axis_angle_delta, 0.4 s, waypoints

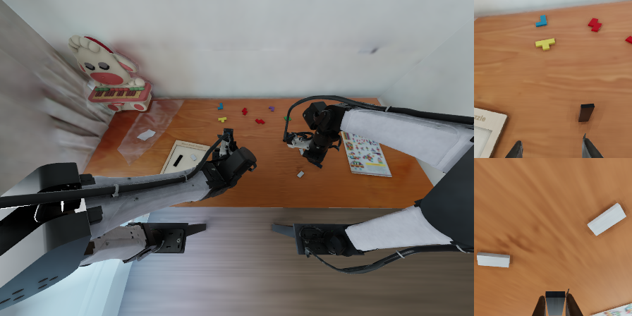R 298 -288 61, -4 -22 -97, 83 -55 9, 14. L 328 64 94, 86 9 -51, 3 -99 -12, 44. Camera 68 15 564, 42 1 -91, 1 -100 -1

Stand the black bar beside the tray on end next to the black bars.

right position: 1.2 10.4 2.3; rotation: 0.52 -0.72 -0.46 30.9; gripper: 0.0
left position: -0.2 6.8 0.4; rotation: -0.01 0.98 -0.21 25.0; gripper: 3.6
